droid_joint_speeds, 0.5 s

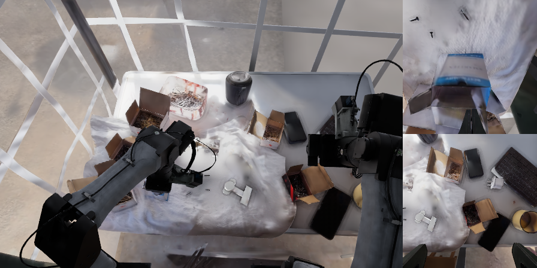R joints -14 77 97 -84 -5 -11, 272 -301 303, 45 -2 -89, -2 -100 1, 92. L joints -33 97 78 -77 -9 61, 248 122 119, -1 18 -98, -100 6 2, 3. Camera -6 -19 903, 47 2 -88, 2 -100 -2

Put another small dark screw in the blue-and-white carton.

[0.00, 0.00, 0.00, 0.00, 0.00, 0.00, 0.00, 0.01, 0.01, -0.15, 0.16, 0.00, 0.01, 1.00]
